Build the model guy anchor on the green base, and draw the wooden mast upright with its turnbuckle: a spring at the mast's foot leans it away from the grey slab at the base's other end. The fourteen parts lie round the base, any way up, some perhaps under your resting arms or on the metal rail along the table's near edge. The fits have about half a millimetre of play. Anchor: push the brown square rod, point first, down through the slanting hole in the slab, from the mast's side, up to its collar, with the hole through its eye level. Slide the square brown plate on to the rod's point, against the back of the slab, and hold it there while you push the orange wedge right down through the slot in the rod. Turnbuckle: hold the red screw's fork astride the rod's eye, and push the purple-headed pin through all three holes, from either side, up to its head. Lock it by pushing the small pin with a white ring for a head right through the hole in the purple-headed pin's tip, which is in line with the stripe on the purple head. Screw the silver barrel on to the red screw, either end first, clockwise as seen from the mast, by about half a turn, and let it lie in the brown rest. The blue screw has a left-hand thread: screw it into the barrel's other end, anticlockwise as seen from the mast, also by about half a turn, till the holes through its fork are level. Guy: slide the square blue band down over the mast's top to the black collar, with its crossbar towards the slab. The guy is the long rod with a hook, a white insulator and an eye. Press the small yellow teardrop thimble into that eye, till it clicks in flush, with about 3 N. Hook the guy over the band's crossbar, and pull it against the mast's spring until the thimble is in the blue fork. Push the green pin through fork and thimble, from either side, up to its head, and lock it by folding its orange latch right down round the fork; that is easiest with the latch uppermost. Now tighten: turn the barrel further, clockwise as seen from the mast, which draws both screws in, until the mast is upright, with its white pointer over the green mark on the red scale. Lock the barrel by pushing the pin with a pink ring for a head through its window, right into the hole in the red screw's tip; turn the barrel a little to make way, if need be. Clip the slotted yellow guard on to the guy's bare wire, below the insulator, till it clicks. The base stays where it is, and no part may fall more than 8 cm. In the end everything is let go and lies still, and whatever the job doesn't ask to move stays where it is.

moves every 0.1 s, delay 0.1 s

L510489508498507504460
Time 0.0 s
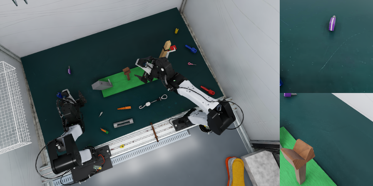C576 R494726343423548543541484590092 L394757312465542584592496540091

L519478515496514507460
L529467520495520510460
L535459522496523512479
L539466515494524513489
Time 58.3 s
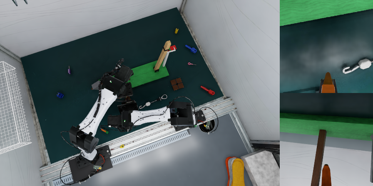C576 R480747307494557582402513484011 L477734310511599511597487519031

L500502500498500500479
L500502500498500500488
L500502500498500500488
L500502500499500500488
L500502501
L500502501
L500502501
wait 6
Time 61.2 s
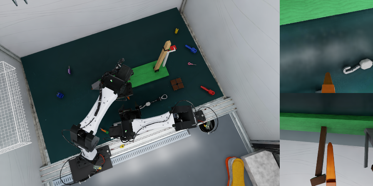C576 R485742296493557582402511484069 L477735310511599509597488519013

R547511510492517509518 L500497500
R546511512492519510505 L499497500
R532510509493515507500 L500497500
R531511508493515507500 L500497500
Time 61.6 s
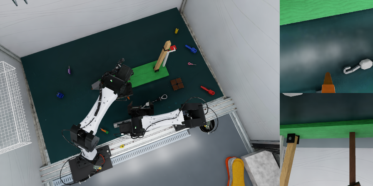C576 R499744300500560580400503498091 L477735310511599509597488519013

R534512509492517508500 L500497500
R538512511491518507500 L500497500
R539510512491520509500 L500497500
R539511511490521509500 L500497500
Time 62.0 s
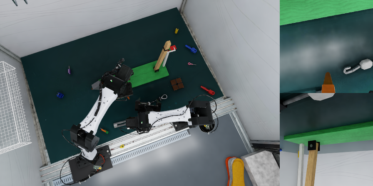C576 R510746304508564577401497512091 L477735310511599509597488519013

R533512508491518507500 L500497500
R533512508490520507500 L500497500
R534512508490522508500 L500497500
R538513509489525508500 L500498500
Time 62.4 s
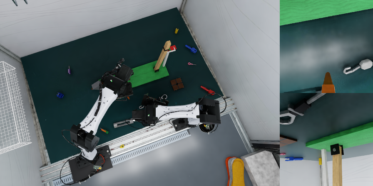C576 R521748308516569570405491531091 L477735310511599510597488519013

R537513508489526509500 L500498499
R533513507488526508500
R530514507488527508500
R525514507487527507500
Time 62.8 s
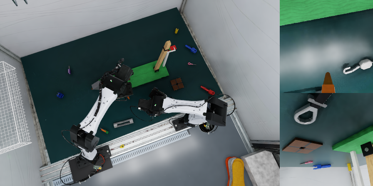C576 R533750313527576559417487555091 L477735310511599510597487519013

R522514507487526507500
R518515509487526507500
R513515512488526507500
R508518516488525507500
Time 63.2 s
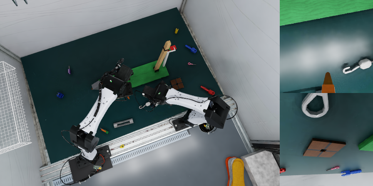C576 R542752318537582543436489576091 L477734310511599510597487519013

R502518518489523507500
R498516515491518507500
R495515513493514506500
R494514511494512506500
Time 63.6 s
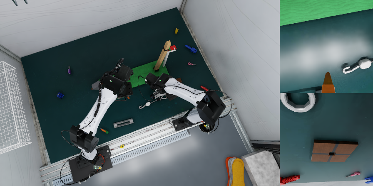C576 R545756323543586527455494589091 L477734310511599510597487519013

R495514511494511505500
R495512509495509505500
R495511508495508505500
R494509505496506504500
